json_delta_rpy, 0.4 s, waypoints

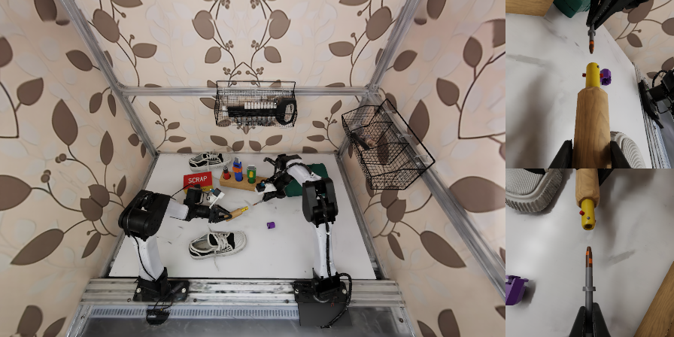R 372 -104 79, -25 57 -78, 91 41 1, 6. L 299 68 55, -1 -96 -29, -68 -21 71, 30. Camera -123 -57 912, 63 1 -77, 1 -100 -1

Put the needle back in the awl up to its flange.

{"right": {"position": {"x": -4.9, "y": 10.6, "z": -1.3}, "rotation": {"roll": -0.1, "pitch": 0.3, "yaw": 0.2}, "grip": 0.00}, "left": {"position": {"x": 0.1, "y": 0.0, "z": 0.2}, "rotation": {"roll": 0.0, "pitch": 0.0, "yaw": 0.1}, "grip": 0.00}}
